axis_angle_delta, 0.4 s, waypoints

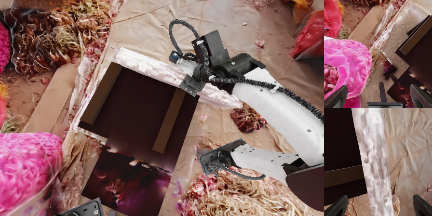R 336 -271 491, 46 1 -89, 60 -74 30, 94. L 271 353 658, 46 -1 -89, 1 -100 2, 94. Camera 131 -56 1015, 22 -13 -97, -36 -93 4

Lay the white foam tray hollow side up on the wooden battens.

right position: 1.8 0.9 -2.6; rotation: -0.62 -0.21 0.76 7.6
